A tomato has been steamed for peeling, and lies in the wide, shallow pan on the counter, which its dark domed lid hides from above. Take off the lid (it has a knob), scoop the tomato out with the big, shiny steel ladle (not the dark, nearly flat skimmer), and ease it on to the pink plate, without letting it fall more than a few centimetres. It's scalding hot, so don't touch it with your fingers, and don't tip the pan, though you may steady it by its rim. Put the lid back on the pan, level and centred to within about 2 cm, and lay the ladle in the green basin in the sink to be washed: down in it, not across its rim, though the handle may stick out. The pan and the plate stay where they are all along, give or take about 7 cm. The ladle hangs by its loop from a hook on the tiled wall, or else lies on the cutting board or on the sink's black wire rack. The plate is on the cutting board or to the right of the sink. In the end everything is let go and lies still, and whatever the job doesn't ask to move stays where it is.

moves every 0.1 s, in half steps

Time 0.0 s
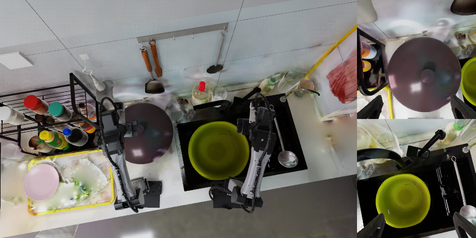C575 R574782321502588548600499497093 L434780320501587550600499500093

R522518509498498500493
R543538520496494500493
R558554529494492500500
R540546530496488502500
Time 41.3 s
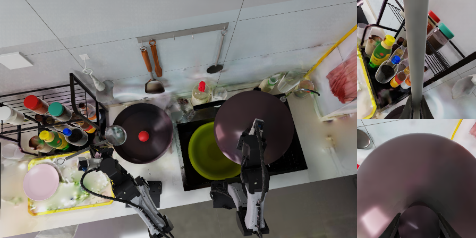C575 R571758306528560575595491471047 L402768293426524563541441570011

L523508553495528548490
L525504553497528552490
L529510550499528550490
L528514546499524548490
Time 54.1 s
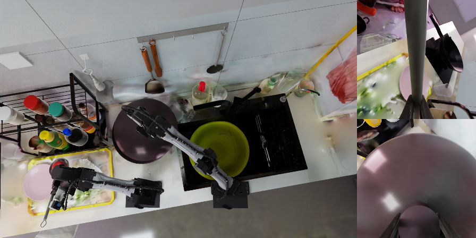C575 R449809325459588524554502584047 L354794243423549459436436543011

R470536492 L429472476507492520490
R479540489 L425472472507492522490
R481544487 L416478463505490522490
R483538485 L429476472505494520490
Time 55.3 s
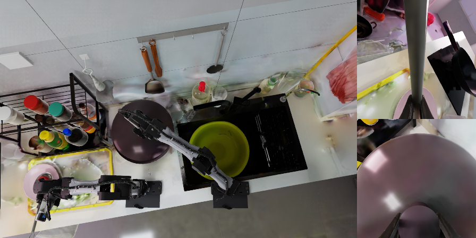C575 R443819326458587526553501585047 L332811227430549449430438536011

R501508480494496498490 L455466485491506514490
R503508480494496498490 L457462488493506514490
R503508482494498496490 L459460488493504516490
R507508482494498496490 L461460490493504516490
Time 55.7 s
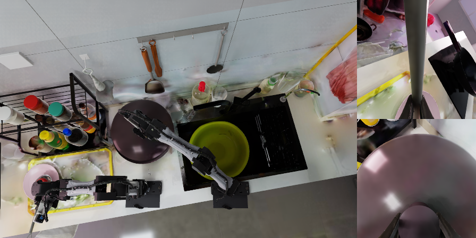C575 R443819326457587526553501585047 L330813226430549448430439537011

R507508482494498496490 L462464490493504514490
R507508482494498496490 L465464488493504514490
R505508484494498496490 L467460488495504514490
R505508484494498496490 L470456492495504514490
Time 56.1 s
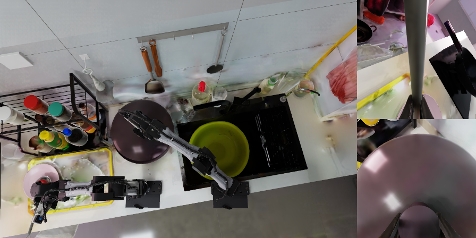C575 R443819326457587526553501585047 L328814224430548447430440538011

R505508486494498496490 L472454496497504514490
R505508486494498496490 L474454499497504516490
R505508488494498496490 L476456499497504514490
R505508490496498496490 L476460499497504514490
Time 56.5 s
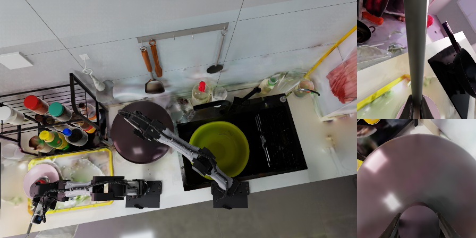C575 R443819324458587525553502585047 L327812224429547448431439539011

R504506496 L480464499497504512490
R504506498 L486474499499502510490
R506506502 L494488500
R506506504
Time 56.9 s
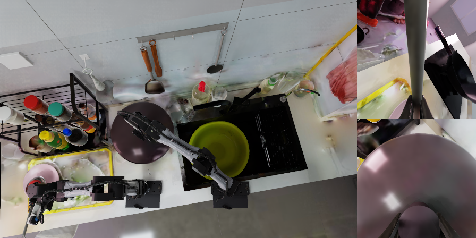C575 R443819323458587524552502585047 L324808224426543448435436540011

R504506504
R504504504
R504504504
R504504506
R502504506
R502504506
R502504506500500500525 L488502503488506493490
R502504506500502500525 L475502509479510489490
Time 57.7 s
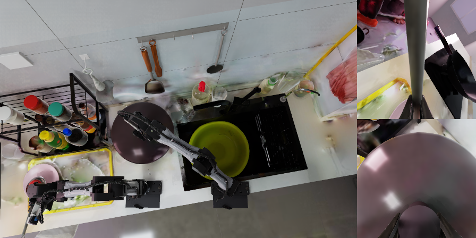C575 R444819323458588523552502586049 L324808224426543448435437541011

R508476504500502500523 L467502512473514486490
R510442507 L467502516471516486490
R510420509506504504500 L473498515471514486490
R523412515508506506500 L473492517471514488490
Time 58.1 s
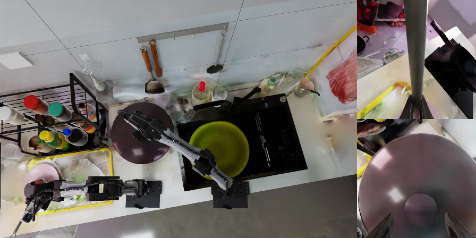C575 R445811321458588522551503586071 L319810225425542449434448554011

R541424524506510504500 L473490519469514488490
R549442527504512502500 L475490517470512490490
R556434537508514506500 L477490521468512490490
R558420541511514511500 L479486523466512490490
